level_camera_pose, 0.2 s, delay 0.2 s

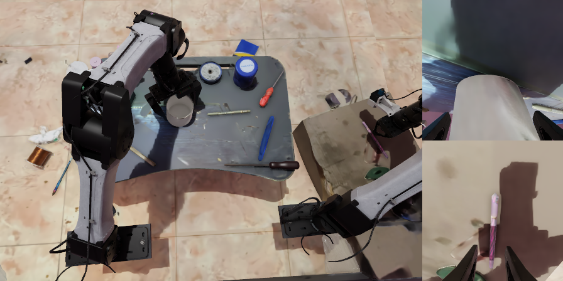R 591 790 250, 0 100 -2, 89 1 46, 33. L -69 670 271, 20 90 -38, 85 3 53, 94. Camera 966, 3 97 26, 100 -3 0
R648697313500600498589501546033 L483667318520590462585503553094

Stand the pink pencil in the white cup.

R648705313500600498589501546032 L483657318515595474584502554095
